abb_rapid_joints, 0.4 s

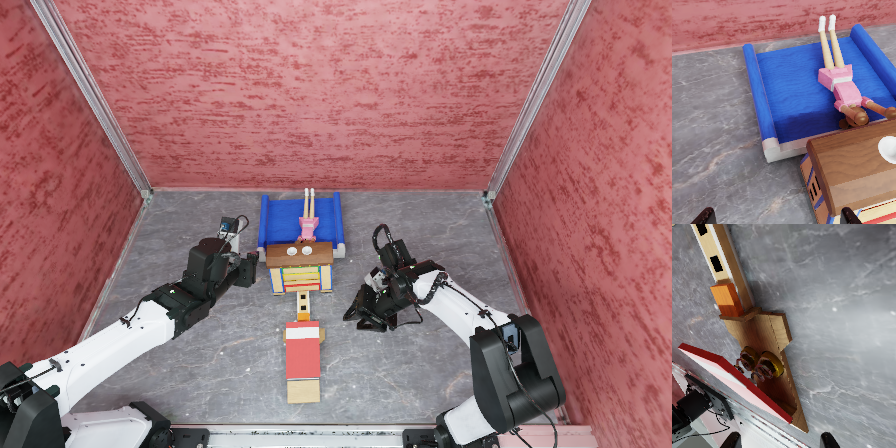R joints 21 88 55 -44 -37 37, 241 -106 97, -4 63 -77, -21 -76 -61, 39. L joints -29 73 47 -6 -16 -10, 361 152 192, 85 -17 -50, -19 -98 0, 61. Camera -126 -62 893, 64 0 -77, 0 -100 0
T_ROB_R: MoveAbsJ [20.6,87.6,54.9,-43.9,-37.5,36.8], vmax, fine, tool0;
T_ROB_R: g_MoveTo 38.8;
T_ROB_L: MoveAbsJ [-29.4,72.6,46.8,-5.6,-15.5,-10.3], vmax, fine, tool0;
T_ROB_L: g_MoveTo 60.7;

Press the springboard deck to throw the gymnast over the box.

Stop;
